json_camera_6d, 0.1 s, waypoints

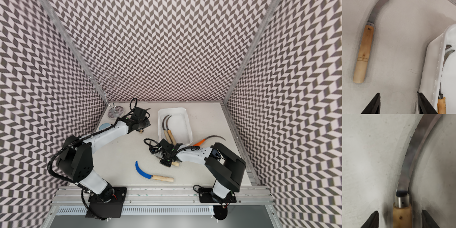R -48 307 750, -35 51 79, 30 -74 61, 47. L -186 69 811, 8 5 100, 89 -45 -5, 44. Camera 798, -1 -63 -78
{"right": {"position": [-0.048, 0.307, 0.750], "rotation": [-0.889, -0.444, -0.109, 0.295, -0.739, 0.606], "gripper": 0.047}, "left": {"position": [-0.186, 0.069, 0.811], "rotation": [-0.441, -0.894, 0.079, 0.894, -0.446, -0.051], "gripper": 0.044}}

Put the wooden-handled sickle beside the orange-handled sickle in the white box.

{"right": {"position": [-0.042, 0.315, 0.760], "rotation": [-0.891, -0.446, -0.086, 0.313, -0.739, 0.597], "gripper": 0.048}, "left": {"position": [-0.210, 0.050, 0.807], "rotation": [-0.429, -0.903, -0.009, 0.894, -0.423, -0.147], "gripper": 0.045}}
